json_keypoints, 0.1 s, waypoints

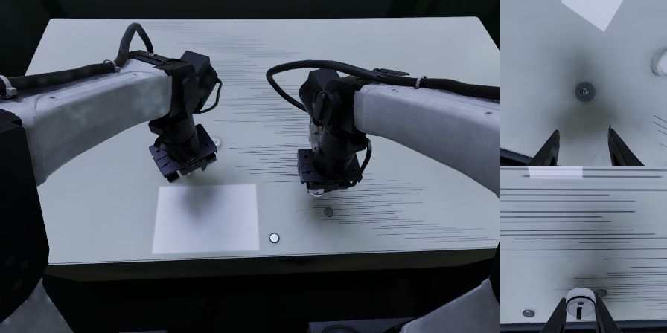R 285 -156 48, -5 -2 -100, 0 -100 2, 26. L 325 93 51, -1 1 -100, 50 -87 -1, 46. Camera 64 0 561, 47 -4 -88, -5 -100 3
{"right": {"points": [291.3, -153.1, 167.4, 284.8, -132.6, 47.1, 284.7, -178.8, 48.1]}, "left": {"points": [326.1, 92.5, 170.8, 341.4, 64.7, 50.5, 308.5, 121.9, 51.1]}}

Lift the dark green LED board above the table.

{"right": {"points": [295.4, -153.1, 181.6, 293.0, -133.3, 61.5, 292.8, -174.8, 61.8]}, "left": {"points": [326.0, 93.7, 170.9, 341.2, 65.2, 50.9, 308.7, 121.5, 51.0]}}
